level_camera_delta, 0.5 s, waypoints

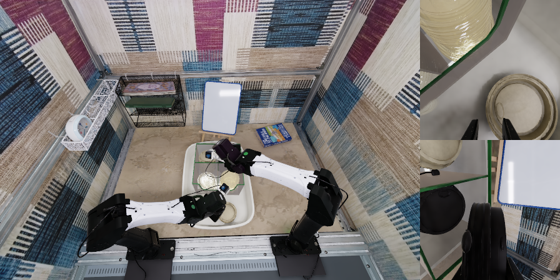R 87 682 504, 5 60 80, 3 -80 60, 27. L 22 812 298, 41 80 44, 73 1 -69, 25. Camera 891, -2 77 64, 100 2 0

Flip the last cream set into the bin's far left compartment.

R492535508498505501486 L505532511500500499501
